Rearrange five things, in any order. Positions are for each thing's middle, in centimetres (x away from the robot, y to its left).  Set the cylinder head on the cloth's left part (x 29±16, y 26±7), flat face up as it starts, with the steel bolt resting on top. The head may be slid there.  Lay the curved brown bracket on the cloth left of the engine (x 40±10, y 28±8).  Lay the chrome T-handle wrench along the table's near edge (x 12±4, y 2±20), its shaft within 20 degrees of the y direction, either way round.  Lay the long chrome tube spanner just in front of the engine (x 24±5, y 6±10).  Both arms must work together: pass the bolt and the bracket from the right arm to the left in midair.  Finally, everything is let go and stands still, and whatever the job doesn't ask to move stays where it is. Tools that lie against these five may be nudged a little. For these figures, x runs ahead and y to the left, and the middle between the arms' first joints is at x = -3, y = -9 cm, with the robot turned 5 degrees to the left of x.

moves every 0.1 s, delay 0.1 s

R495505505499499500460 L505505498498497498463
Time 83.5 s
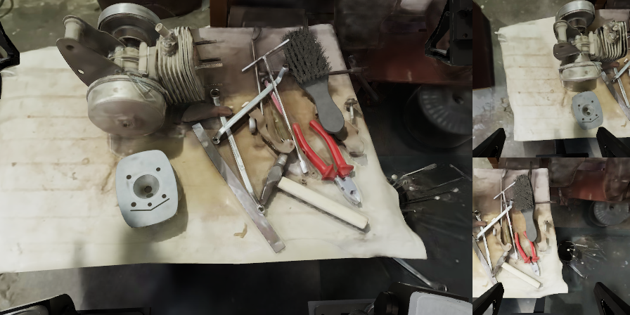C565 R565572314499588548600499504095 L428573310502588547600498500095

R491510509499499499460 L510511496497494495463
R478523522496497499460 L523524491493486489481
R469536532494497498463 L533533486490479483500
R462544542493497498473 L541538483489472480500
R461547547494499497491 L542540482488467479500
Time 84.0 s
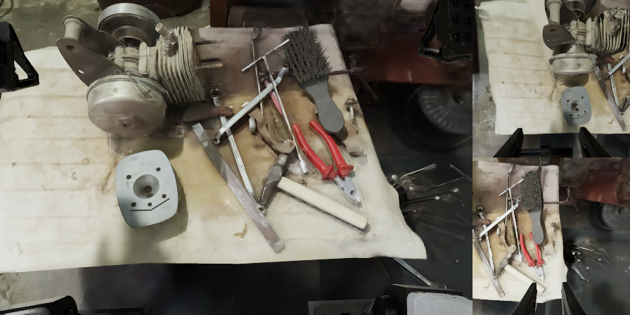C565 R554581322496591542599498513019 L438584307508593536598486514058

R461545549495499497500 L543541483487463480500
R461544549496499496500 L543541484486461482500
R461544549496499496500 L544542485485459484500
R460541549497499497500 L544542485483458486500
R459537551498498497500 L544543484483457489500
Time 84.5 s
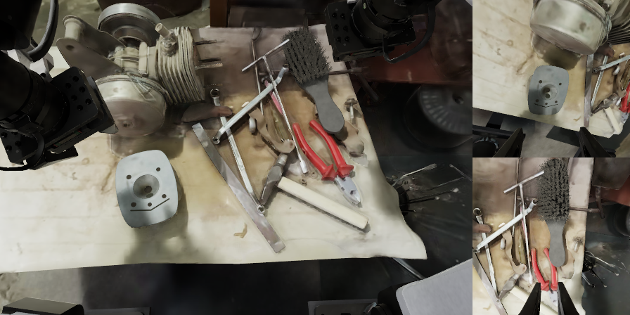C565 R536603340498595531598496519019 L456604299515597520581476554058

R458537550498498497500 L544545485482456492500
R459539548497497497500 L544547485481456495500
R461541544496497497500 L543546485481456498500
R474542533496499498500 L536539488483460500500
R485542523497500498500 L530533488485464501500
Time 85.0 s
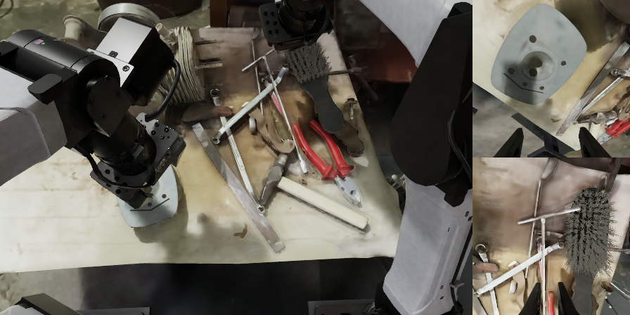C565 R520618358498596527597495525019 L473621293514599506553488584058

R496534511498501498500 L520523491489472501500
R498524509 L513516491491479501500
R499514506 L505509492494486501500
R501512502 L500506492495491501500
R502512498497500498500 L497504492495495502500
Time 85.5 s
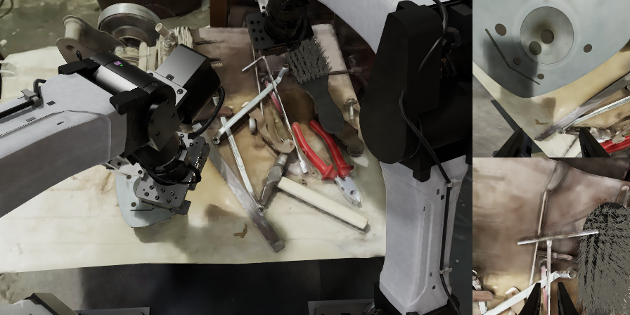C565 R517627363498596527597495525019 L481628291514599501527495596058

R502513496497500498500 L497503491495497502500
R503513495496500498500 L496503491495498502500
R503512495496500498500 L496503491495499502500
R503511496496500498500 L496503491495499502500
R502511496496501498500 L496503491495499502500
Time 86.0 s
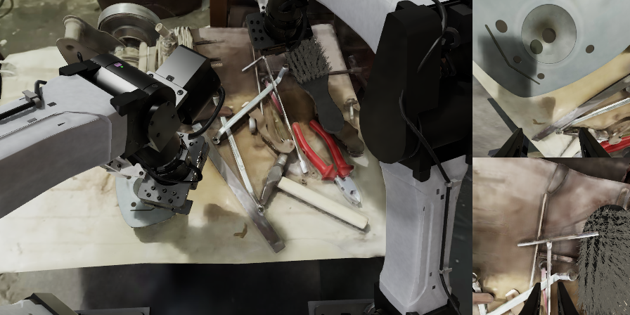C565 R517627364498596528597495525019 L481629292514599502525495597058

R502511496496501498500 L496503490495499502500
R502510496497500498500 L496503490495499502500
R502509496497500498500 L495503490495499503500
R502509496497500498500 L495503490495499503500
R502509496497500498500 L495503490495499503500
R502509496497500498500 L495503490495499503500
R503509496497500498500 L495503490495499502500
R503509496497500498500 L495503490495500502500
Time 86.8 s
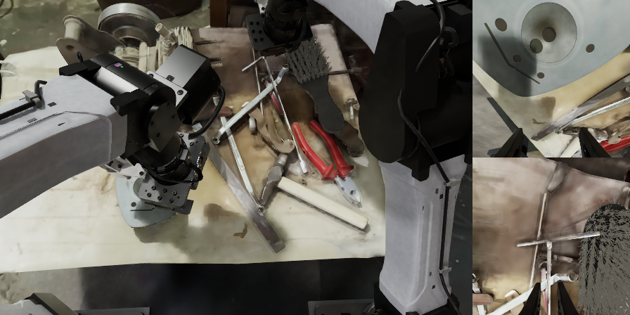C565 R517628364499596527597494525019 L481629291514599501525495597058

R502508496497501498500 L496503491496500502500
R502506496497500498500 L496502493496500502500
R502506496 L496502493496500502500
R502505496 L496502493497500502500
R501503497 L497501493497500502500
